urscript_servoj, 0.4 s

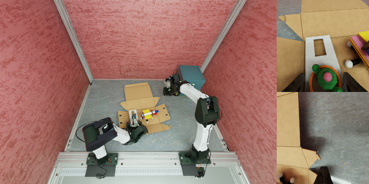R joints 13 116 94 -41 -13 9, 474 -158 112, 38 31 -87, 18 -95 -26, 0. L joints -63 95 26 18 -52 -45, 252 100 39, 87 1 -49, 2 -100 1, 68. Camera -130 85 869, 64 -2 -77, -1 -100 2
servoj([0.2274, 2.0236, 1.6446, -0.7172, -0.2265, 0.1608]) # right
rq_move(255) # right
servoj([-1.0965, 1.6573, 0.4459, 0.3179, -0.9056, -0.7898]) # left
rq_move(70) # left

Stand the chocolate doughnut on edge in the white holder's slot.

servoj([-1.1452, 1.5520, 0.4754, 0.1248, -0.9374, -0.8575]) # left
rq_move(67) # left
